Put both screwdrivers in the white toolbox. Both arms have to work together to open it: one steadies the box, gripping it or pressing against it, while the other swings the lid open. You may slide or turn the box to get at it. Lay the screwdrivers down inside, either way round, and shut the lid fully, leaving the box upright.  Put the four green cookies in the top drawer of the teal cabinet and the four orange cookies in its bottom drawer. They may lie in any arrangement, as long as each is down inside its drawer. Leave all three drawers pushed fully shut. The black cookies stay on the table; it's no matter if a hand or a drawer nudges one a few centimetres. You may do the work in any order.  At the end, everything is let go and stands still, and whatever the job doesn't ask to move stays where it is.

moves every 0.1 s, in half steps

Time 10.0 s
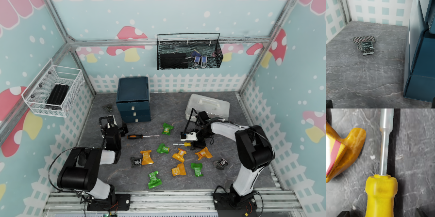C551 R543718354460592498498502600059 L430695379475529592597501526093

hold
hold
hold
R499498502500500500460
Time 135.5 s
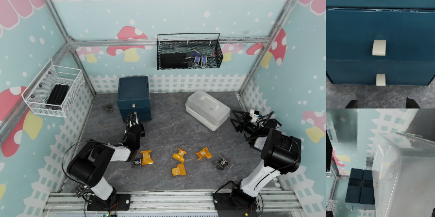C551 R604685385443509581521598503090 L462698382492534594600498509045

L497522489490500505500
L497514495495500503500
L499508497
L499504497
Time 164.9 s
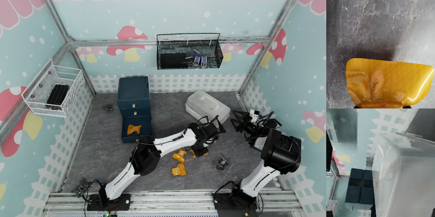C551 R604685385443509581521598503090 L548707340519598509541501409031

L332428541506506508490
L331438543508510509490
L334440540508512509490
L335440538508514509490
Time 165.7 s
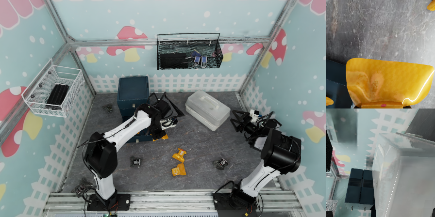C551 R604685385443509581521598503090 L492689357511598514539508408031

L350478570505522523490
L370492581504524526490
L407508595504526526490
L433526607504524526490
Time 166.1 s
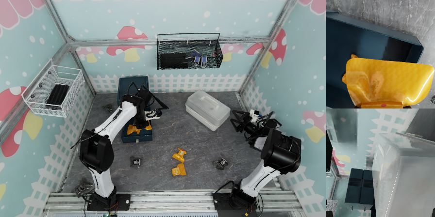C551 R604685385443509581521598503090 L472687371501599517532516407031

L455558584502520521490
L467578559501516517490
L482586532503512511490
L491594520505508506490
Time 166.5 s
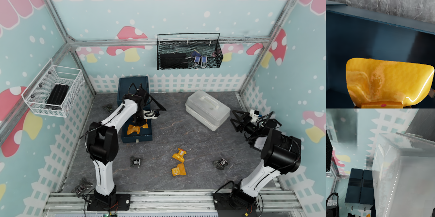C551 R604685385443509581521598503090 L467698379494599516525517405031

L497596516503506503490
L501594517
L502564520
L501536517
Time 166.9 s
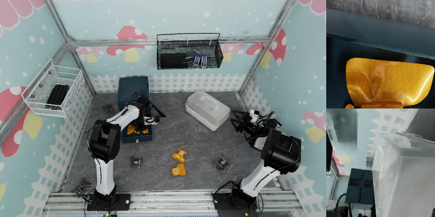C551 R604685385443509581521598503090 L467710378493599515523516404031

L501516517
L499510510
L498512506
L497512503
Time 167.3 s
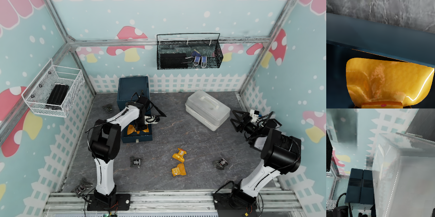C551 R604685385443509581521598503090 L468710380495598518523519405031

L496512501
L496512499
L496508499
L496504499
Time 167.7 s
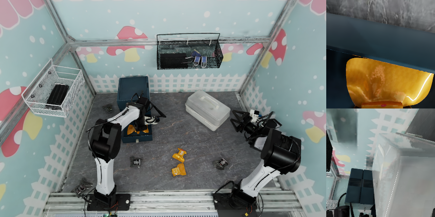C551 R604685385443509581521598503090 L467712380494598518522519404031

hold
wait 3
L501498498500500500522
L501498498500500500522
L501498498500500500520
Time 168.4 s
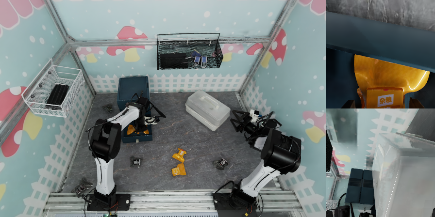C551 R604685385443509581521598503090 L467712380494598518522519404051

hold
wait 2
L503462497
L502426494
L506390494
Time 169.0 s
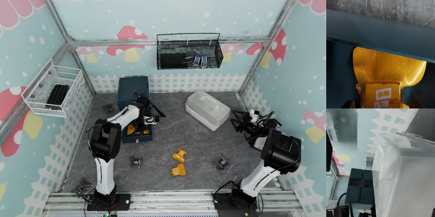C551 R604685385443509581521598503090 L467709380493598516522517404051

L509366492
L517378466501498498500
L527400435
L549432385490498497500
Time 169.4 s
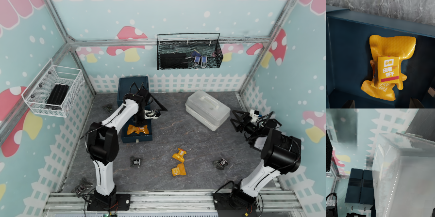C551 R604685385443509581521598503090 L470694377494598518522519404051

L566448357489496496500
L579464336487494496500
L586472332485490495500
L596490342485486493500
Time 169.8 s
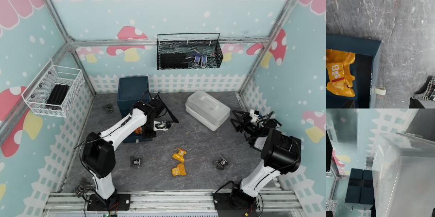C551 R604685385443509581521598503090 L484689354495599513518514402051

L603504346485484493500
L612522357485482493500
L618532365485480493500
L619542380486480491500
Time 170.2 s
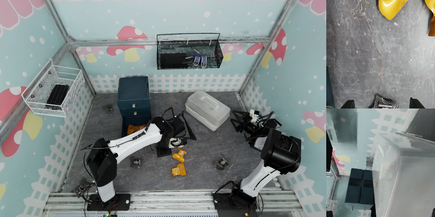C551 R604685385443509581521598503090 L502692330496600507517507402051

L620556393485480495500
L606550418487480494500
L593536437490482491500
L563510465495484490500
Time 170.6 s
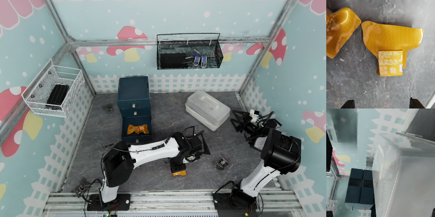C551 R604685385443509581521598503090 L517702316495600501521502402051

L540496485497486491500
L524492497498490493500
L518492497499492496500
L513494498499494496500
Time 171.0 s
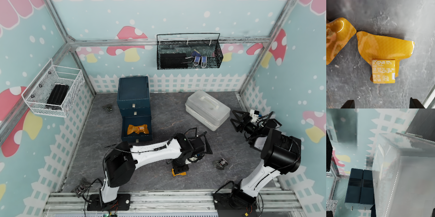C551 R604685385443509581521598503090 L519702315497600500524501403051

L513494498499496496500
L511496499
L507498498
L504500499
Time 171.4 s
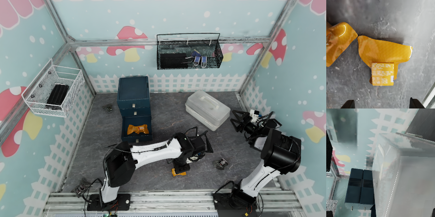C551 R604685385443509581521598503090 L520701315499600500526500403051

hold
hold
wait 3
L499526497500496500514
L497554497500492500514
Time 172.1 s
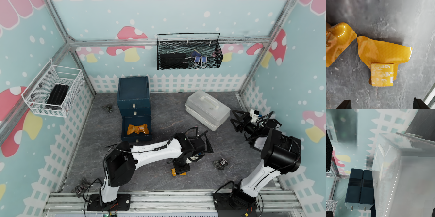C551 R604685385443509581521598503090 L521702315499600500527500404061

L494578494499490502508
L494588494499490502500
L499580496500494500500
L503568499
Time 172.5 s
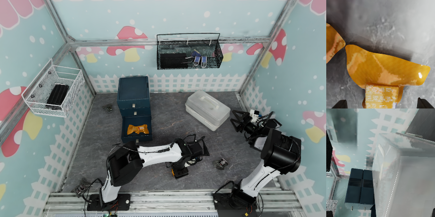C551 R604685385443509581521598503090 L519714315498600499531500405066

L504544499
L501526498
L499514497
L493510496
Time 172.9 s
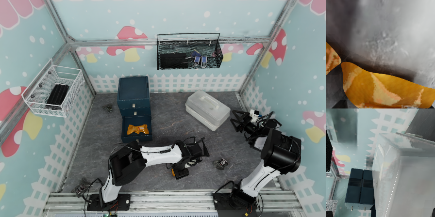C551 R604685385443509581521598503090 L521717315500600500531500405066

L490510493
L488510492
L489508494
L493504496
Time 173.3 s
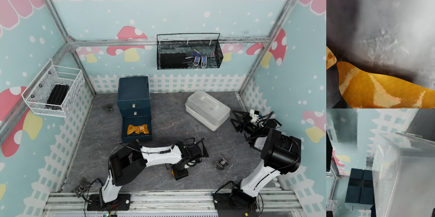C551 R604685385443509581521598503090 L520719315499600500531500405066

L496502499
hold
hold
hold
L500498500500500500460
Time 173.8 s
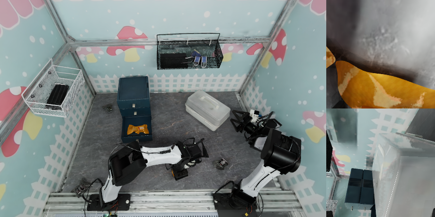C551 R604685385443509581521598503090 L520719315499600500531500405056

L500498500500500500460
L500498500500500500460
L500498500500500500470
L500498500500500500471
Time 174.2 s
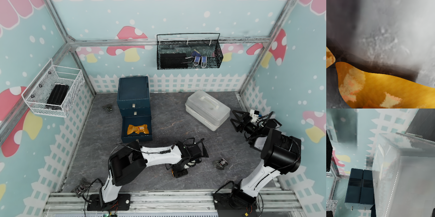C551 R604685385443509581521598503090 L520719315499600500531500405031

L500500500500500500471
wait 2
L497468501500498500490
L496438505500496500490
L485418522501480498490
L477408541502464494490
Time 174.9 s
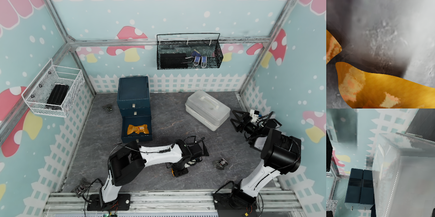C551 R604685385443509581521598503090 L519714315498600499535500406031

L454416565502436492490
L438430585502412492490
L430442595500390492490
L428448597500378492490
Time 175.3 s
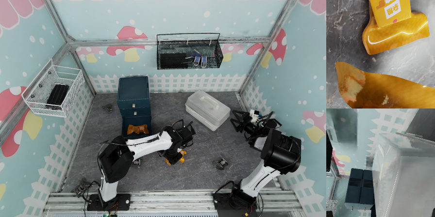C551 R604685385443509581521598503090 L510706329500600499571499430031

L433452586500378492490
L442454578503382490490
L454454565505392491490
L462454561506400489490
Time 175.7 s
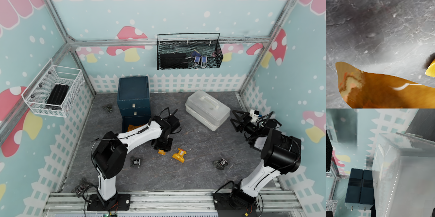C551 R604685385443509581521598503090 L500704340502600500598498481031

L464454560506406489490
L465454558507410492490
L459452565507402492490
L454452572507396492490
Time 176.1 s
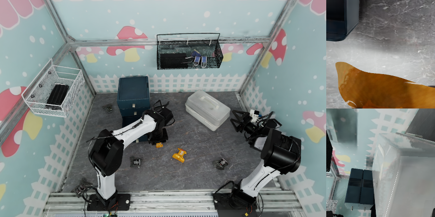C551 R604685385443509581521598503090 L495700349505600502596495527031

L443452581504384493490
L435456586504378493490
L429460591502374494490
L425472592497374497490
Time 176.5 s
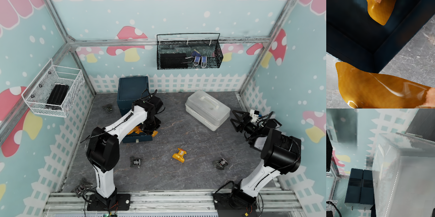C551 R604685385443509581521598503090 L486693364507599509564489576031

L427480586496384499490
L430484576496396499490
L441506555496420501490
L449528541497438503490
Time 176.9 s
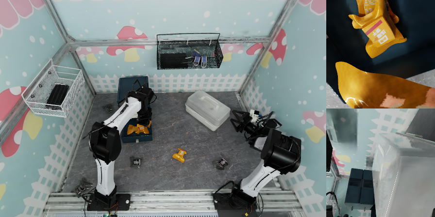C551 R604685385443509581521598503090 L477692376506599510520489597031

L466558523496462505490
L478576516499476504490
L484586512501486504490
L487584515503492503490
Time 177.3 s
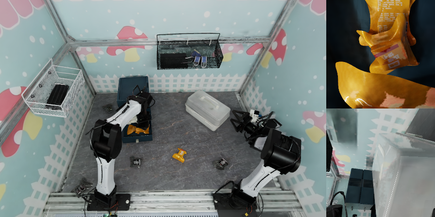C551 R604685385443509581521598503090 L475704376504600507509493599031

L490554520507494504490
L489526522508496502490
L489506522508496502490
L487502515505498504490
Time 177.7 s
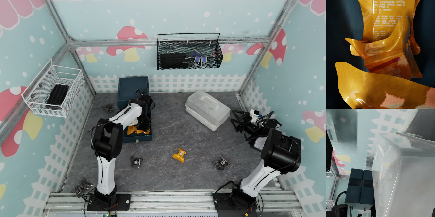C551 R604685385443509581521598503090 L475708377505599509508491599031

L484504510503498505490
L485504508501498504490
L486504506
L491504503
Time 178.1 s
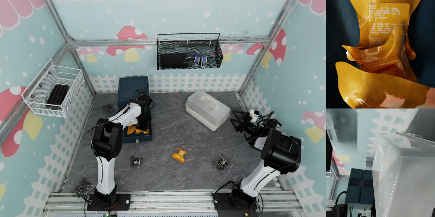C551 R604685385443509581521598503090 L474709378503599510507490599031

L496502501
hold
hold
hold
L502500501500500500522
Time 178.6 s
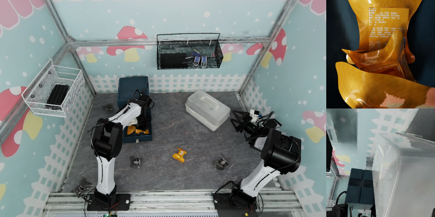C551 R604685385443509581521598503090 L473709378503599510507490599031

L500500500500500500522
L500500500500500500520
hold
hold
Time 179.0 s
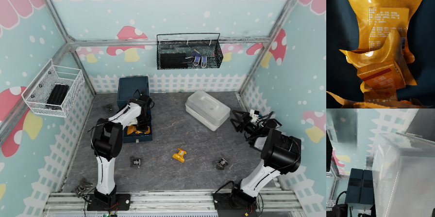C551 R604685385443509581521598503090 L473709378503599510507490599051

hold
L501470498
L501438496
L501410496
L502398492500504500500
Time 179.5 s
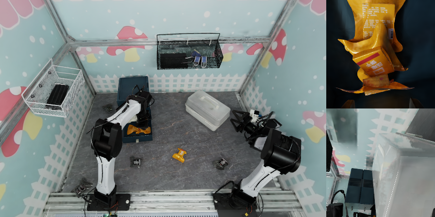C551 R604685385443509581521598503090 L474701380503599511507489599051

L515420471497518503500
L529444455494532505500
L551474437494558506500
L575484429496578505500
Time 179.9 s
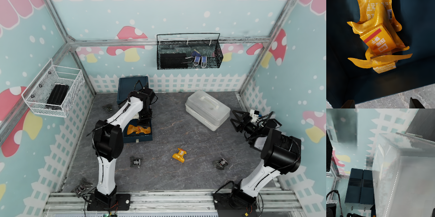C551 R604685385443509581521598503090 L479695376502600508523491597051

L583488430499592504500
L581492429501596504500
L581492429501606503500
L584492428501614503500
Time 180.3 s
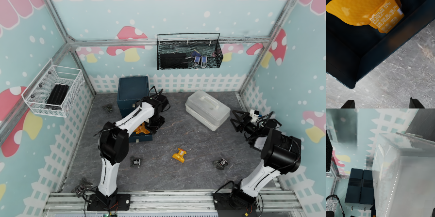C551 R604685385443509581521598503090 L493698366502600505566495575051

L592492426499624502500
L600496422499632502500
L604502422497638503500
L611510422496642505500
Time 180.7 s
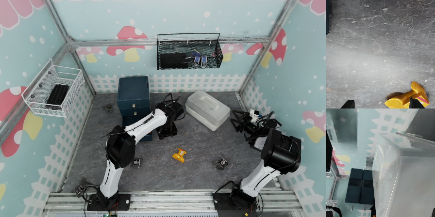C551 R604685385443509581521598503090 L509698354502600503598497520051

L608514423494636505500
L602514421494630506500
L585508430494610505500
L571504441495592503500
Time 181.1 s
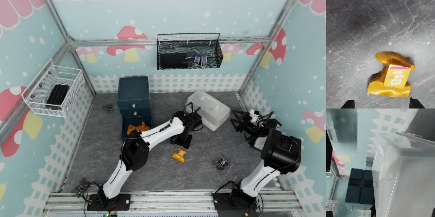C551 R604685385443509581521598503090 L526702343500600501591501459051

L539500462495560503500
L517496478496534501500
L501494490496516499500
L498492493498508499500
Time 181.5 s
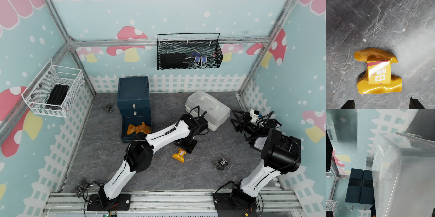C551 R604685385443509581521598503090 L530702340498600500582501443051

L500492494499506497500
L500492494
L502492494
L502492494
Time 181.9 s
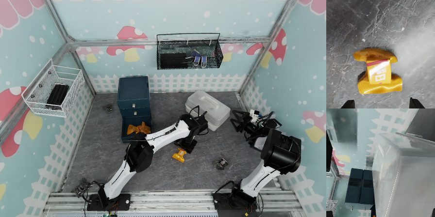C551 R604685385443509581521598503090 L530702339498600500581501441051

L501492496
L501492496
L499494497
L499494497
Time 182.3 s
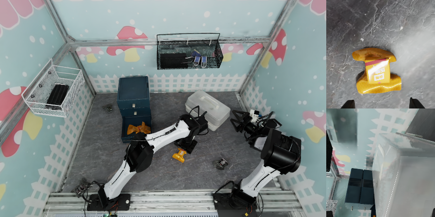C551 R604685385443509581521598503090 L530703339498600499581501441051

L501492498
L502490501
L501490503
L501492503
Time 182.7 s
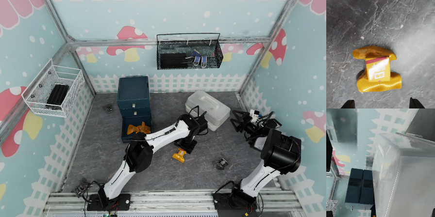C551 R604685385443509581521598503090 L530702339499600499581500441051

L502496501
hold
hold
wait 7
L502530507500496500520
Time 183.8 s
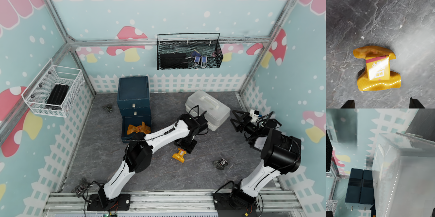C551 R604685385443509581521598503090 L530701339499600499581500441056

L504556514500492500520
L504578514499490502511
L505586518500488500500
L507586517500490500500
